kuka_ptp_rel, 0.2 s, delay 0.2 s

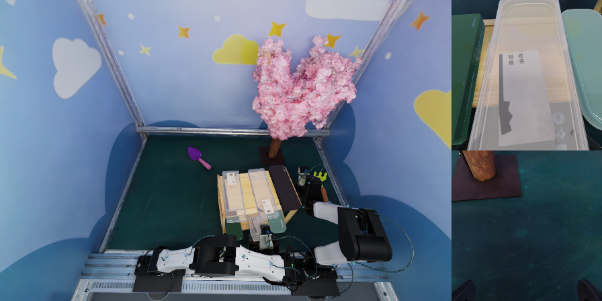R joints -2 85 26 24 1 -1, 368 -319 68, 81 -5 -58, -5 -100 3, 92. L joints -95 136 103 -76 -54 -112, 106 -100 63, 83 11 -55, 13 -99 0, 75. Camera -123 57 899, 64 -1 -77, 1 -100 2

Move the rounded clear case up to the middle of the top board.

R: PTP_REL {A1 -1.18, A2 -4.34, A3 2.78, A4 -8.92, A5 -1.97, A6 -1.04}
L: PTP_REL {A1 -2.18, A2 -3.68, A3 -2.75, A4 2.96, A5 0.40, A6 4.58}
L: GRIP(60.4)
